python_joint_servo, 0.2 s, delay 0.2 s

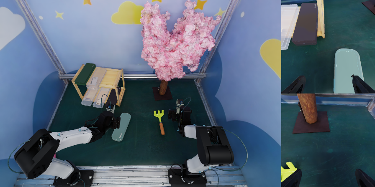R joints 1 87 26 29 3 -1, 380 -307 75, 84 -5 -54, -2 -100 5, 92. L joints -38 85 34 9 -19 -16, 327 120 88, 77 -18 -61, -22 -97 0, 80. Camera -127 -46 885, 63 -1 -77, -1 -100 1
right.servo_j([0.010, 1.525, 0.455, 0.503, 0.054, -0.026])
right.gripper.move(0.092)
left.servo_j([-0.655, 1.480, 0.600, 0.162, -0.332, -0.286])
left.gripper.move(0.080)

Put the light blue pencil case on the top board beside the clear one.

left.servo_j([-0.882, 1.330, 0.536, -0.114, -0.440, -0.475])
